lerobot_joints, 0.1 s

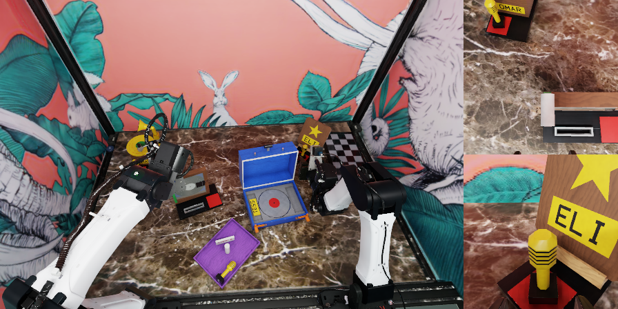R joints 6 125 43 70 4 2, 500 -272 54, 98 0 -21, 0 -100 0, 41. L joints -26 75 72 -57 -27 -38, 312 233 229, 60 21 -77, 32 -95 -1, 31. Camera -86 54 827, 63 -3 -78, -6 -100 -1
{"right_j1.pos": 6.1, "right_j2.pos": 124.8, "right_j3.pos": 43.4, "right_j4.pos": 69.9, "right_j5.pos": 4.0, "right_j6.pos": 2.1, "right_grip.pos": 43, "left_j1.pos": -26.3, "left_j2.pos": 74.6, "left_j3.pos": 72.0, "left_j4.pos": -57.1, "left_j5.pos": -27.4, "left_j6.pos": -38.0, "left_grip.pos": 33}

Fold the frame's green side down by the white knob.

{"right_j1.pos": 6.1, "right_j2.pos": 124.8, "right_j3.pos": 43.4, "right_j4.pos": 69.9, "right_j5.pos": 4.0, "right_j6.pos": 2.1, "right_grip.pos": 44, "left_j1.pos": -24.7, "left_j2.pos": 74.3, "left_j3.pos": 71.1, "left_j4.pos": -54.9, "left_j5.pos": -24.6, "left_j6.pos": -35.6, "left_grip.pos": 31}
